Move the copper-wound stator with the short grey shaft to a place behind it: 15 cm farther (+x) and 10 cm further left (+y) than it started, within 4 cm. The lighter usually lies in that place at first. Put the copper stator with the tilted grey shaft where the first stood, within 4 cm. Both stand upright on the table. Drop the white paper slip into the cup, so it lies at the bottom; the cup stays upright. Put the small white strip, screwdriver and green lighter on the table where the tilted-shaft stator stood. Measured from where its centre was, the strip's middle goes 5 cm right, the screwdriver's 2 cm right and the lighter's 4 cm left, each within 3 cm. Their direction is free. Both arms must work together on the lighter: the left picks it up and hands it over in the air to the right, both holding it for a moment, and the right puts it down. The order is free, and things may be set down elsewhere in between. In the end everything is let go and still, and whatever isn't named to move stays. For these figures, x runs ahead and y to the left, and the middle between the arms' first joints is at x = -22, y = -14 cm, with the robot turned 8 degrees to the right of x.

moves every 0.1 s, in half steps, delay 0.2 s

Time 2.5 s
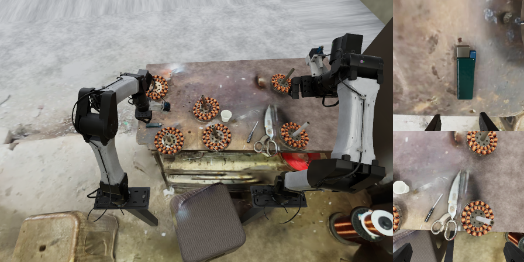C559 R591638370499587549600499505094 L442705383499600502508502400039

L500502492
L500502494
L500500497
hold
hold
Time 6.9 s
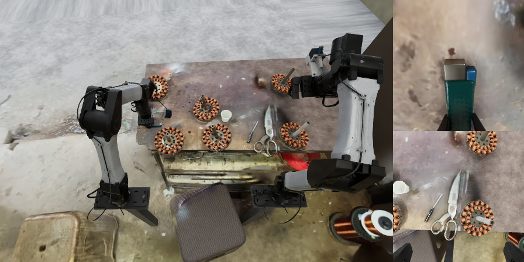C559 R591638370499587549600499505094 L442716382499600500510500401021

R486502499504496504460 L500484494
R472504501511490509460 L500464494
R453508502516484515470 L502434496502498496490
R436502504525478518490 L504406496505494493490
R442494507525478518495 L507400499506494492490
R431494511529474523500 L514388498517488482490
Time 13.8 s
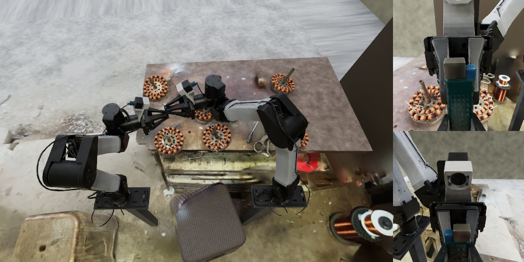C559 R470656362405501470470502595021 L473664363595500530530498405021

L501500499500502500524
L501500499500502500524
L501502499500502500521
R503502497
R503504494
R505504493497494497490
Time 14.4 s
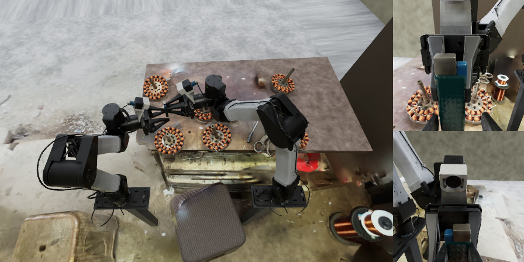C559 R470655363404500473473500596021 L473664363596500529529498404044

R503504494
R523504501 L486500496497496500500
R543502509 L472502493493494501500
R570504515497502497490 L472506490487492501500
R589498522499506499490 L475512487480490502500
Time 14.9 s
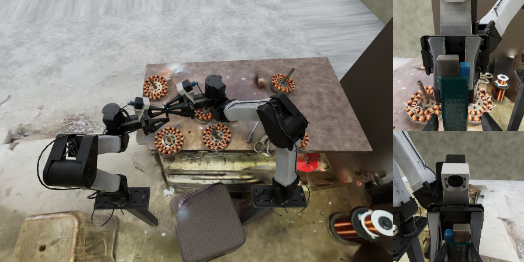C559 R471656363404500470470501596021 L472663363596500530530498404044

R594480518503508500490 L484522485474490501500
R592466509506512500490 L486530488469486504500
R592468503506518497490 L488534489467482505500
R593480502503522494490 L489538494463480507500
R592490503501530489490 L490544495458476511500
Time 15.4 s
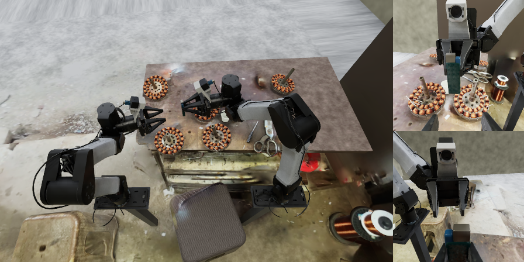C559 R489658368402503480480506598021 L469662360594504534534491406044

R593500505498536486490 L493548498453472513500
R566500502498530489490 L494538500461478511500
R565504506497532484490 L496536501461476514500
R569510508495536480490 L494538503458474519500
R586514506493544474490 L497536497456472526500
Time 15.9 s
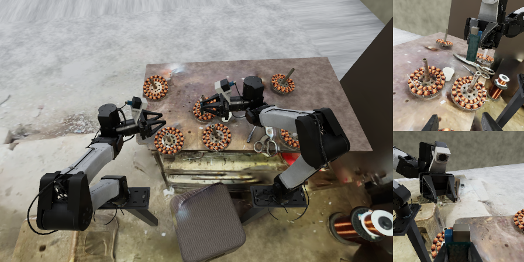C559 R504657369400509498499507600021 L469666359589516543546475415044

R593512505493546471490 L496536498457472530500
R593518505490544468490 L493544495457472536508
R595530504486544464490 L488552495457472542508
R596538502482542459490 L486552494461472546505
R598538498481540458490 L483550493463472549500
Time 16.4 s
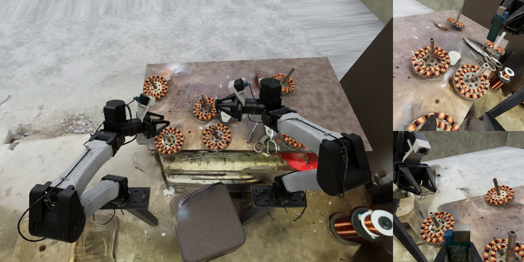C559 R521657371406524525528508596021 L472669359579539546559466427051

R599530497481538458490 L482550492466474552500
R599518497484536458490 L478548493470476554500
R599514494482532457490 L475546493474478555500
R602514491481528455490 L474544492479478557500
R603516488478526455490 L472544490483480559500
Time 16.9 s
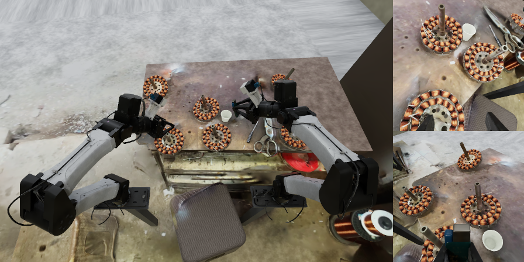C559 R539662372424549543553508584021 L474673358560567543573474437052

R603518486475524455490 L471540491486482559500
R597522482471520456490 L466540495488482559500
R594524482470516457490 L466540498491484556500
R579520480474512465490 L466544498493486549500
R563514478479508471490 L466544498496488544500
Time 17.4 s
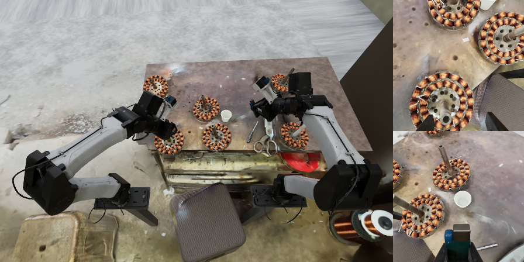C559 R556664374446570546567503574021 L475679357537584539580492441052

R538506479487502482490 L467548503498488531500
R522498483493500490490 L470546505502490520500
R511494488497498494490 L474544507502492511500
R505490490 L477546504501494510500
R503488494 L481536503501494507500
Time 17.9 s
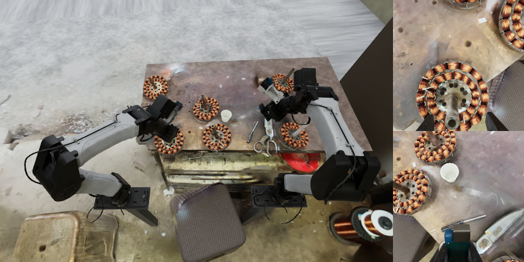C559 R566668372459582540571501571021 L473687357520590538582506443052

R502488496 L483530505501494507500
R503488497 L481528503501494507500
R502492496 L480530502500494506500
R500494497 L480534499498496507500
R499496499 L480534499498496507500
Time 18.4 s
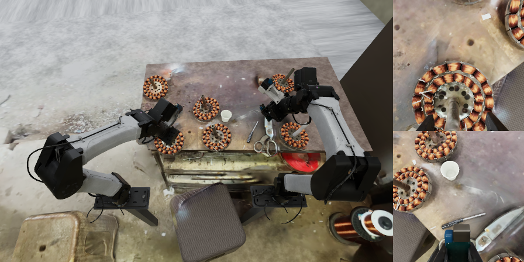C559 R566667371460583539570501571021 L473691357519590539582507443052

R500496500 L480532502500496506500
R500496500 L479526500500496506500
L480520499500496506500
L480516499498496507500
L479516497498496507500
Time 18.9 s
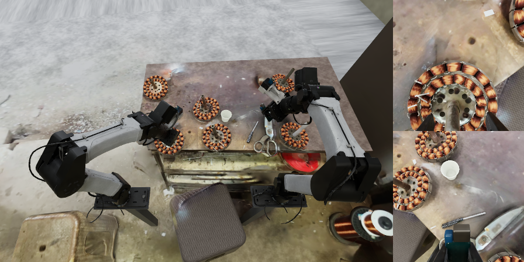C559 R566667371460583539570501571021 L473694358519590539582507444052

L478516496497496508500
L479516495498496507500
L480514496498496507500
L486510496498498507500
L492502500
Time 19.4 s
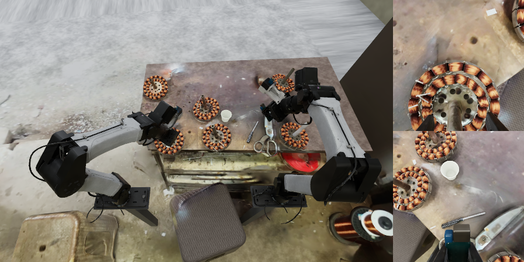C559 R566666371460582540570500571021 L472696357518591538583507444052

L494502500
L496500498
hold
hold
hold
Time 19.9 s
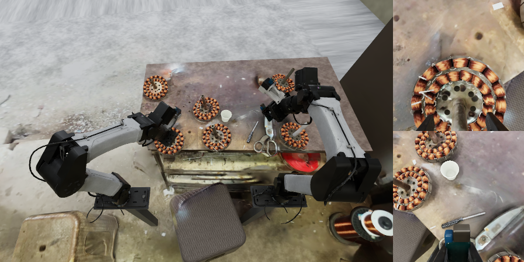C559 R566666371460582540571500571021 L471696358516591539583509445052

hold
hold
hold
L504498502501500499460
L504498502501500499460
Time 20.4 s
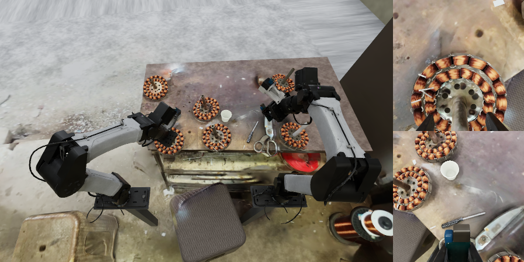C559 R566666371460582540570500571021 L470696357515591538583509445052

L504498502501500499467
L504498502500500497486
L504498502500500497486
L504498502500500497486
L506490503
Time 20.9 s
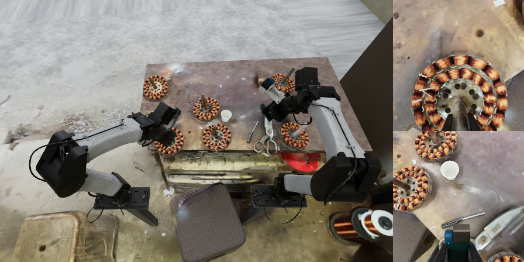C559 R566666371460582540570500571021 L470696357515591538583509445015

L507480505
L508460509
L511440512
L513422518
L517406528507498493490
L515404546516496488490
L515404565523492484490
L504412585531486483490
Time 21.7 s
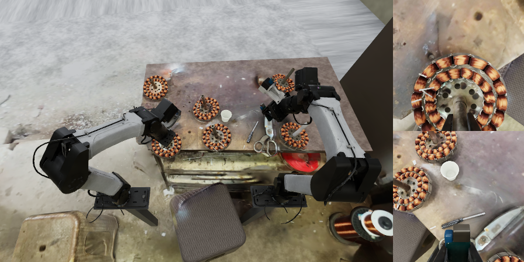C559 R566666371459582540570500571021 L468694353508596526582508444015

L492420596532484485490
L479426608532480485490
L470426616533476486490
L485424605533482486490
L486420610536484486490
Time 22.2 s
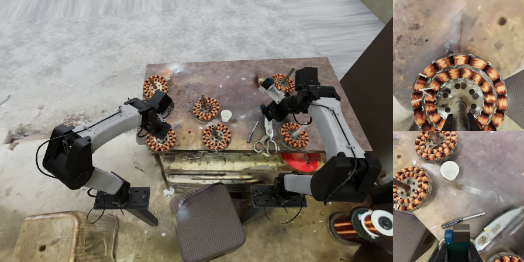C559 R566666371459582540570500571021 L460693361504597525589508456015

L480420615537482488490
L481420614537482488490
L470420622539478489490
L465420626539478492490
L471418617539482492490
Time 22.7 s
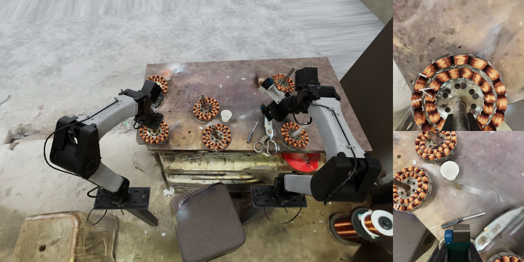C559 R566666371459582540570500571021 L452693371501597525595507469015

L470418619540482494490
L466416617541480495490
L469418612540482496490
L470420607540482496490
L479426594538488498490
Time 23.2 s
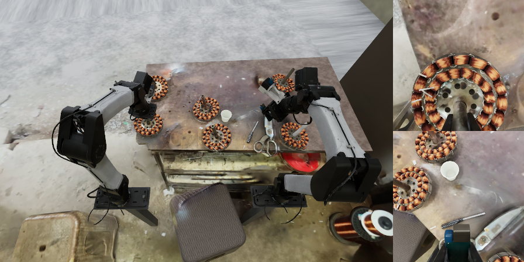C559 R566666371459582540570500571021 L443694381498597525598507481015

L489432583538490498490
L496442576538494498490
L499450571538494498490
L499462568538494498490
L498474564537496499490
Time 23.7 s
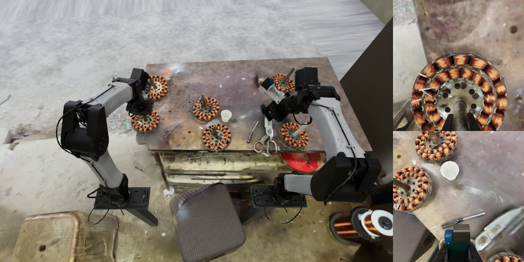C559 R566666371459582540570500571021 L441695386497597526599507485015

L499474555534496499490
L498480542528496499490
L497484532526496499490
L497488524523496498490
L498490518520496498490
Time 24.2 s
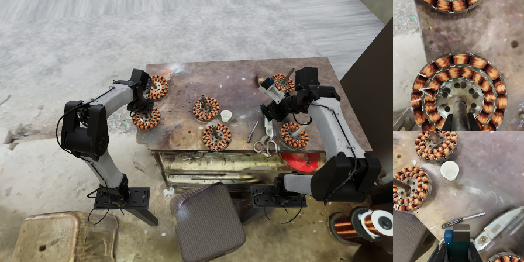C559 R566666371459582540570500571021 L441696389496594534599509486015

L498490515516496499490
L498494515514496498490
L498498513513496499490
L498504510513498499490
L498502510510498499490
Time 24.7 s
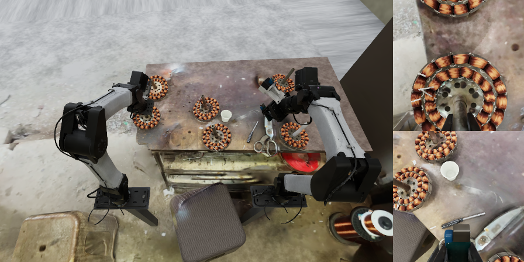C559 R566666371459582540570500571021 L440696389497593537599509487015

L498502510510498499490
L498502510508498500490
L498502510508498500490
L498502510507498499490
L498502510507498499490
L498502510506498500490
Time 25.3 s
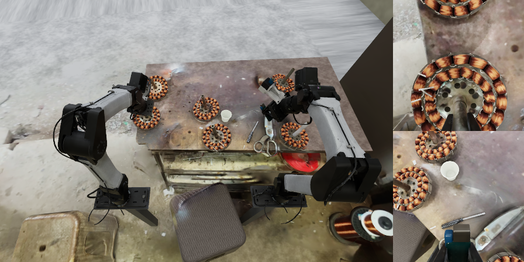C559 R566666371459582540570500571021 L440696389497592539599508488015

L498502510
L498502510
L498502510
L498502510
L498502510
L498502510
L498502510506498500536
L498502510506498500536
L498502507503498500527
L497504497
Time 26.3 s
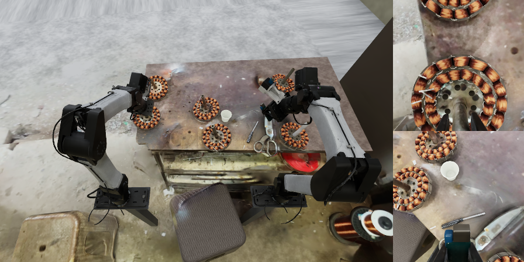C559 R566666371459582540570500571021 L441696391497591542599509488049

L498506491
L498504491
L498504491
L498482491
L497462494
L499420499
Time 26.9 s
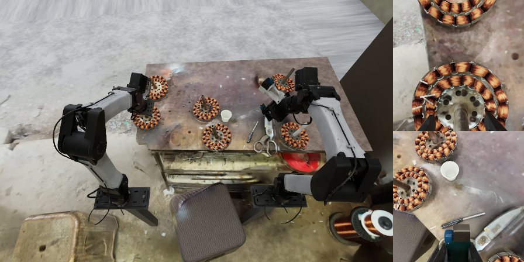C559 R566666371459582540570500571021 L440697391497591542599509489050

L500384503
L512368495504504499500
L522368483501508499500
L547402463497516497500
L569436451494524497500
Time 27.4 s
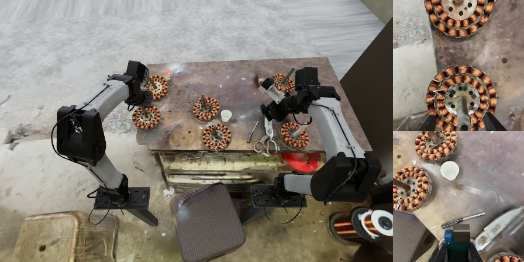C559 R566666371459582540570500571021 L441679393497590543599509489050

L568464450492524497500
L572474454493526495500
L578474462499526493500
L591476461500530492500
L572476470502524490500
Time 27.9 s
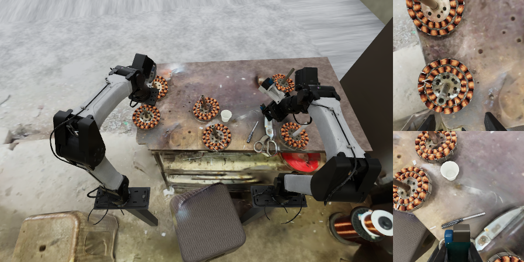C559 R566666371459582540570500571021 L452674386501592538597509476050

L570476470502524490500
L574476468502524487500
L590476462502530487500
L571476468502524490500
L571478471501524489500
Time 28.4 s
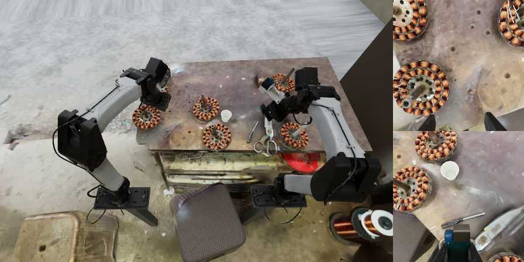C559 R566666371459582540570500571021 L466675381509593536592506460050

L575478470501524489500
L591480467501530489500
L575482473501524489500
L574488474498524489500
L578490473498526489500
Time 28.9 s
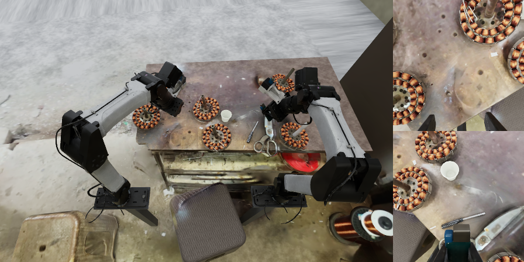C559 R566666371459582540570500571021 L480673375518593534585503447050

L594488470498530489500
L581486473499526490500
L579486474501526489500
L581486473501528489500
L595486468499532487500
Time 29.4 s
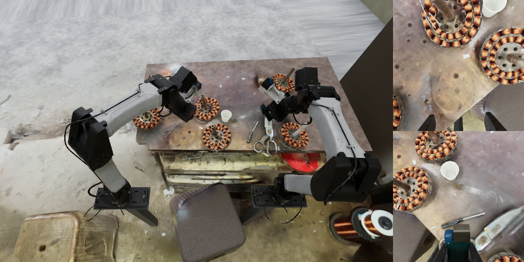C559 R566666371459582540570500571021 L492674370523593529577500437050

L579484474501528489500
L581486473499528487500
L584488473498530489500
L584488473499528490500
L581512473499528490500
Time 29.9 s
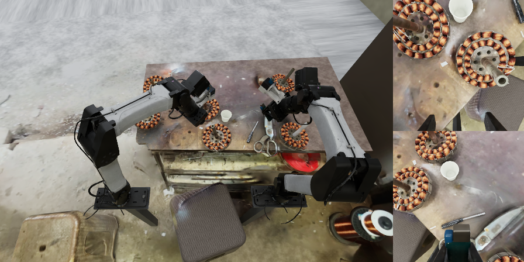C559 R566666371459582540570500571021 L503675366529593524569497428050

L566528478499522490500
L550524487499516490500
L539534492499512493500
L532538493499510493500
L529540493500510494500
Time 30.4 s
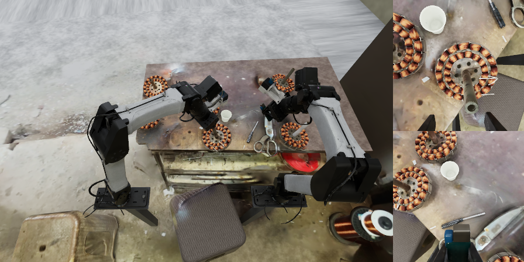C559 R566666371459582540570500571021 L514680364533592520561495421050

L529538493500510494500
L527524492500510494500
L526518493500510492500
L523514493499508493500
L522518491500508494500
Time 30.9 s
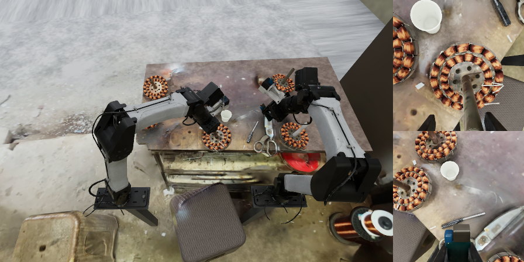C559 R566666371459582540570500571021 L516686364534592520561495421050

L520518490499508496500
L519520488499508496500
L519518488499508496500
L519514488499508496500
L516508488499508496500
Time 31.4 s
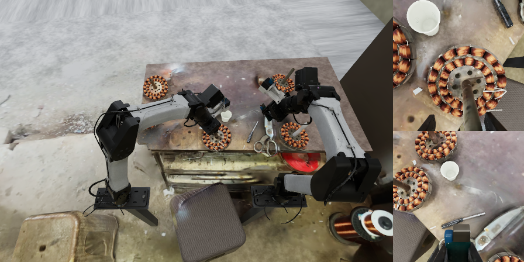C559 R566666371459582540570500571021 L517690365534592521561495421050

L516504488499508496500
L515502487499508496500
L515502487497508497500
L512504486497508497500
L511504488497508497500
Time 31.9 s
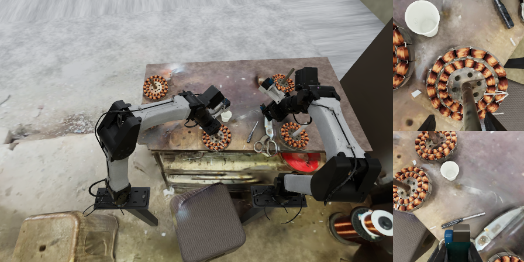C559 R566666371459582540570500571021 L518690365535591521560495420050

L508502490499506499500
L504500496
hold
hold
hold
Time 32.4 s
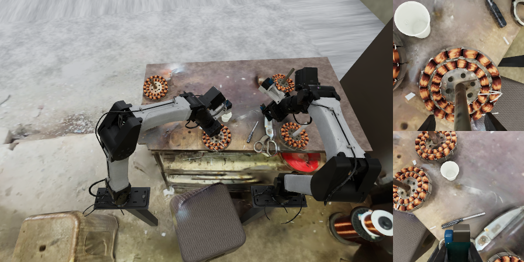C559 R566666371459582540570500571021 L519691363536591519557494418050

hold
hold
L499498501500498500460
L501498501500498500460
L500498500500498500470
L500498503500498500486
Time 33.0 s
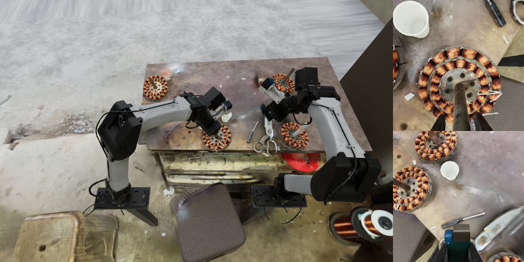C559 R566666371459582540570500571021 L519691363537591518557493418015

L500498503500498500486
L500498503500498500486
L501486504
L503476506
L507452507
L509430510
L509410510
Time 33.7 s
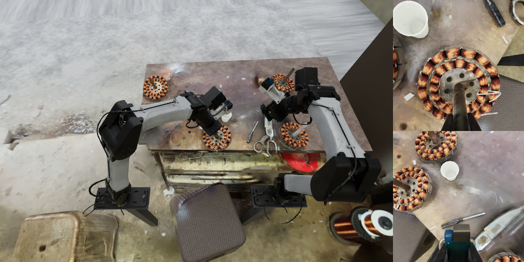C559 R566666371459582540570500571021 L520691363535592517557493418015

L511392512505498493490
L505390512511496488490
L503388516514494479490
L489392518520490474490
L472392514521486473490
